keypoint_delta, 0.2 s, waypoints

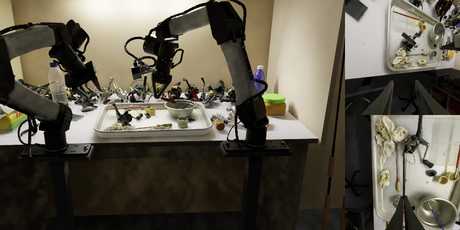R -59 349 1183, -23 96 -14, -15 11 98, 3. L -267 302 1068, 37 84 40, 88 -45 13, 44. Camera 470, 0 34 94, 100 0 0

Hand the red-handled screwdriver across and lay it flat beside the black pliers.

R494479516454475473461481463 L534490503491467546508476542
